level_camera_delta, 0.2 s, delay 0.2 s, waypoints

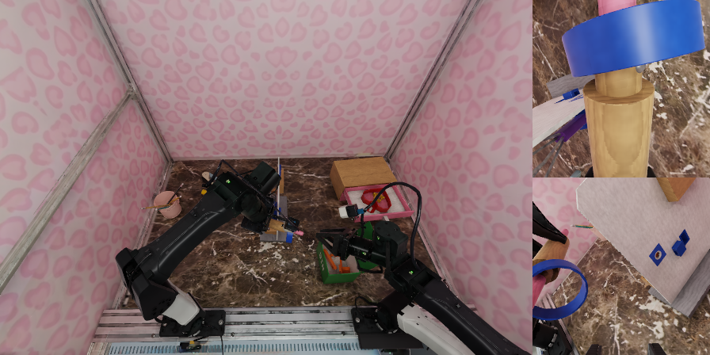R 159 648 310, -82 29 49, 56 59 59, 30. L -10 618 340, 27 94 21, -37 30 -88, 27. Camera 873, -1 77 64, 100 2 0

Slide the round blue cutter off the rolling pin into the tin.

R487482486510490510499 L500500501500499500490
